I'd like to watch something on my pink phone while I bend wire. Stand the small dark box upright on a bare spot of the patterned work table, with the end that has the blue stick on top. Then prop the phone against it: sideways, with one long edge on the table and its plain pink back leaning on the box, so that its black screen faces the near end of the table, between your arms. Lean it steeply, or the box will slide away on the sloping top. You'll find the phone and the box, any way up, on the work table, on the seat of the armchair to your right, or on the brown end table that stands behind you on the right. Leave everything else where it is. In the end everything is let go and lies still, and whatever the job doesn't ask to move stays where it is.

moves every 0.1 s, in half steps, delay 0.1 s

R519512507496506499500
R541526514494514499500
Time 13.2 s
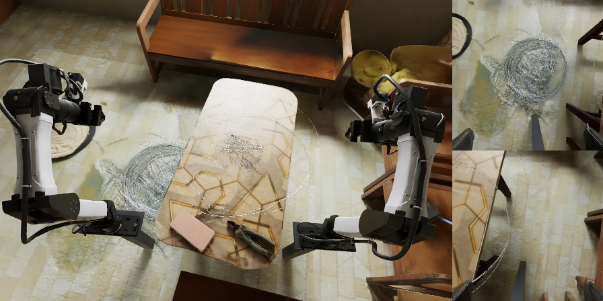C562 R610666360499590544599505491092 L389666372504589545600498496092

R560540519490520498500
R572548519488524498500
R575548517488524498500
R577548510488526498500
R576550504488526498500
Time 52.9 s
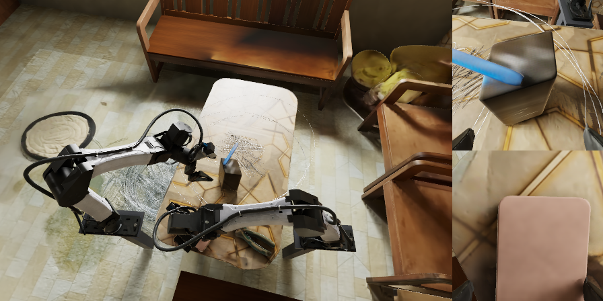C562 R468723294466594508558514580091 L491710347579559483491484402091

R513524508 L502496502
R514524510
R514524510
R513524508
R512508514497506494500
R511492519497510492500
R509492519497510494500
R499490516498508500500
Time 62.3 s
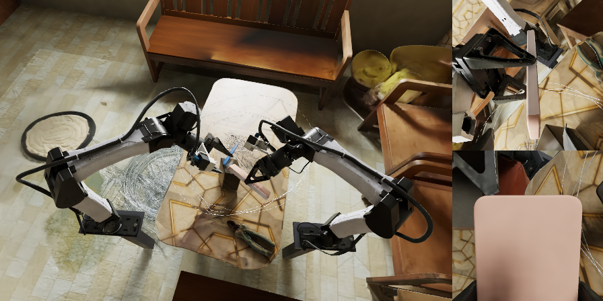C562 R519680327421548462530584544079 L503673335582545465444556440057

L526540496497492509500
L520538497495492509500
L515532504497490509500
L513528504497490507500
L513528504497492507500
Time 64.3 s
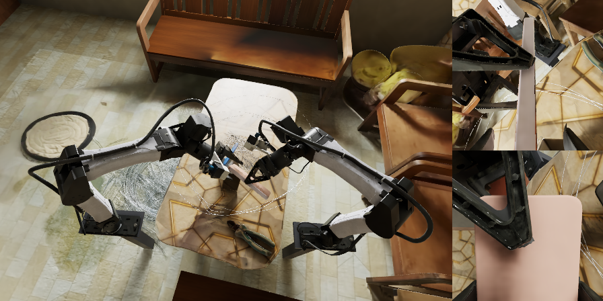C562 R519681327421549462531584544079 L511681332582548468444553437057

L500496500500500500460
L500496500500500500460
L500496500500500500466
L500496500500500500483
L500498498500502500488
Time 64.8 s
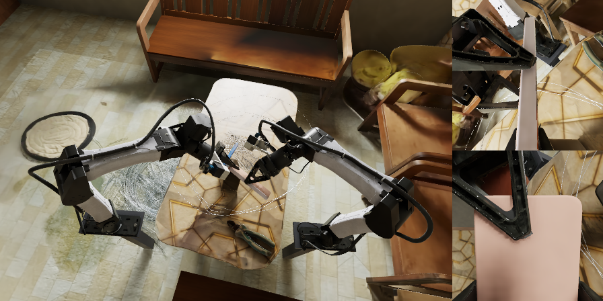C562 R519681327421549462531584544079 L511681333582547468444554437013

L500498498500502500488
L500498498500502500488
hold
hold
hold
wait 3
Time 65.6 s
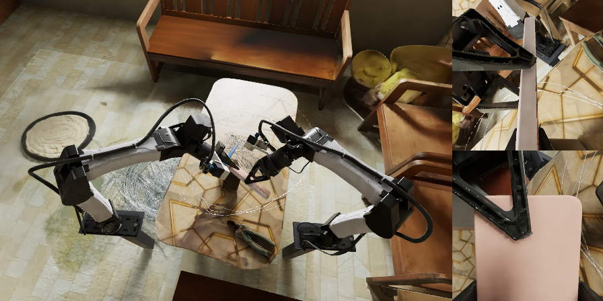C562 R519681327421548462530584545079 L511681333582548468444553437013

R500500500500500500514
R500500500500500500513
R500500500500500500512
R500506498 L502488502
R500506498 L502488502
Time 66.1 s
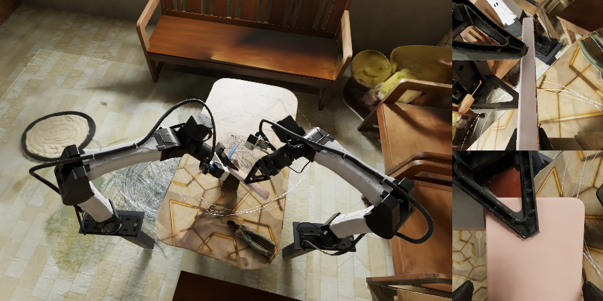C562 R519680327421548462530584545091 L510682332581549467443552436013

R500506498 L502488500
R509500505 L502490500
R520494509 L502490500
R535484517 L500492500
R544478523 L500494500
R545476527504496501500 L500494500
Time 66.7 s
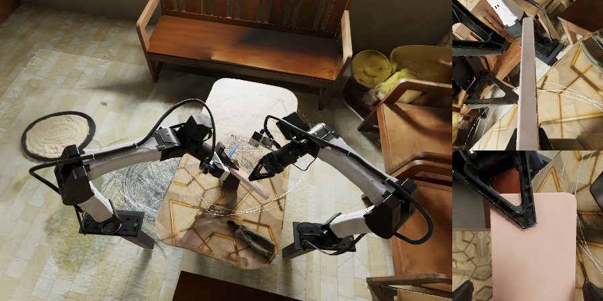C562 R525676329421548463532585542091 L511682332581548467443553437013

R543478530506494501500 L500494500
R534486525507492503500 L489498496494494501490
R528490522507492505500 L479500493486490504490
R514500514505492503500 L455510487475482510490
R505506507504494501500 L436514482466476515490
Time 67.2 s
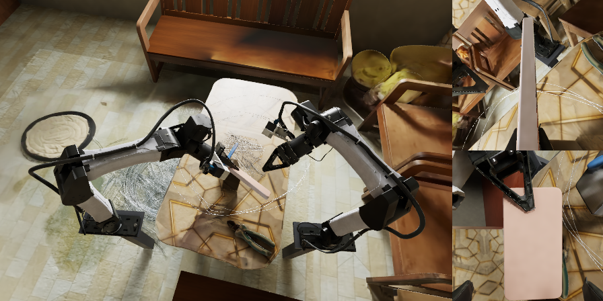C562 R532670333420548464531584544091 L509683331581548467444549433013

R501510504 L428512479460472516490
R500512502 L428512483458468517490
R500512502 L436526492456466519490
R500512502 L443538497454464519490
R500510502 L456552505454464519490
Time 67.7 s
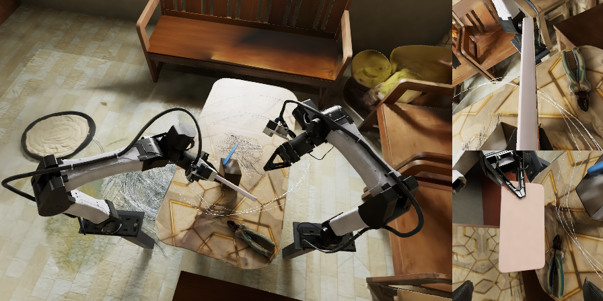C562 R532670333421548463529584546091 L497686326582547468452526416013

R500508502 L465560510453464522490
R500504500 L476568518453464522490
L485572521453462522490
L492580526453464522490
L496588527453466524490
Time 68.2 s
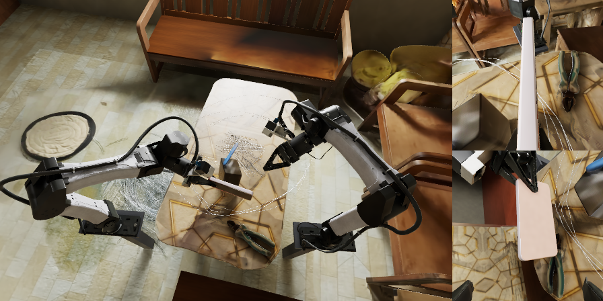C562 R532671334421548462530584546091 L494696327584545470467499406013

L496582525461470522490
L491574520465474522490
L491562518470476517490
L491560518474478516490
L488560514476480516490
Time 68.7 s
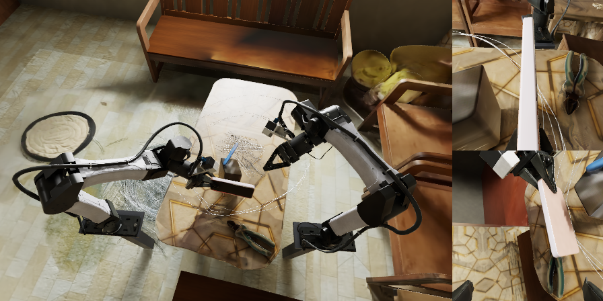C562 R532671334421548462530584546091 L495706330584545471479478405013

L488552514482482515490
L488546514484484513490
L488544514486484512490
L488544514486486512490
L488546512486486512490
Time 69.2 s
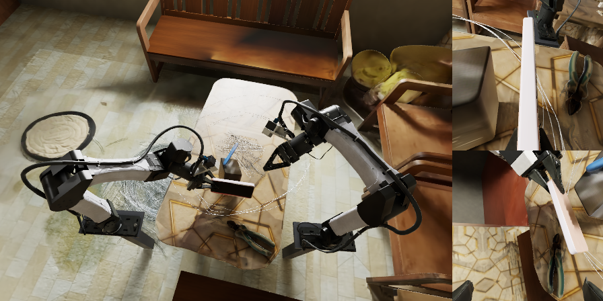C562 R532671334421548462530584545091 L495710331584545471485469406013

L488542512489486510490
L485536508491488509490
L485532508494490511490
L487528510495492509490
L487526510497492509490
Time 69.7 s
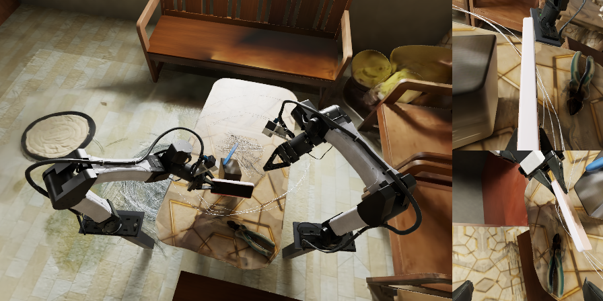C562 R532671334421549462530584545091 L495712331585545472488465407013

L489526510497492509490
L489526508497492509490
L489524508499494508490
L493518505499496506490
L496508503
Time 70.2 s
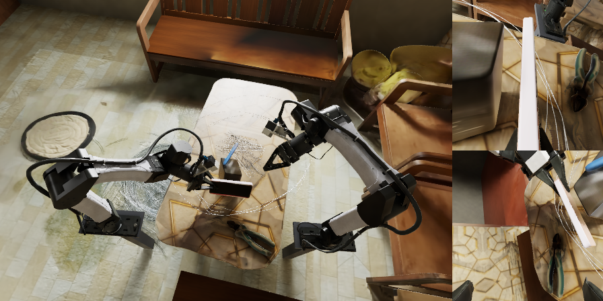C562 R532671334421549462530584545091 L494715332584547474492464407013

L498504500
hold
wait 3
L498516502
L499528506
L499530506
